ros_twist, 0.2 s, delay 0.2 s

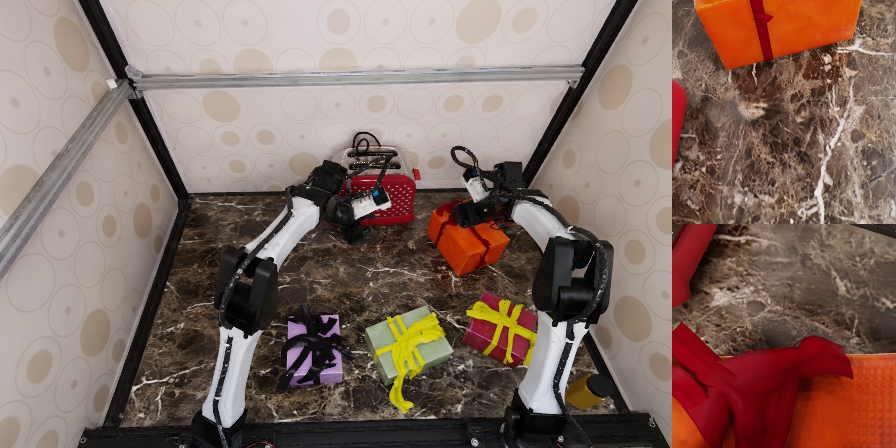R 545 -312 119, 57 21 -79, 34 -94 -1, 71. L 453 -34 175, 12 -77 -63, -99 -11 -6, 70. Camera -121 77 877, 64 -2 -77, -3 -100 0

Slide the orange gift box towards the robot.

right_twist: {linear: {x: -0.070, y: 0.154, z: -0.006}, angular: {x: -0.01, y: 0.02, z: -0.30}}
right_gripper: {position: 0.052}
left_twist: {linear: {x: 0.000, y: 0.000, z: 0.000}, angular: {x: 0.00, y: 0.00, z: 0.00}}
left_gripper: {position: 0.070}
